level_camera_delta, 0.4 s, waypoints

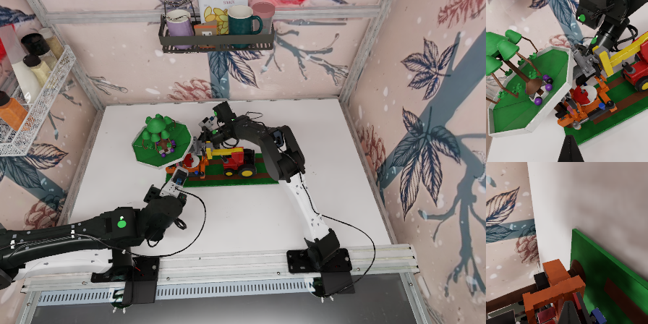R -187 819 609, -87 46 -17, 46 89 5, 0. L -204 679 389, 7 29 95, 85 48 -21, 0. Camera 893, 0 83 55, 100 0 0

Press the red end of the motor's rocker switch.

R516474502502500501501 L499501500499500500500
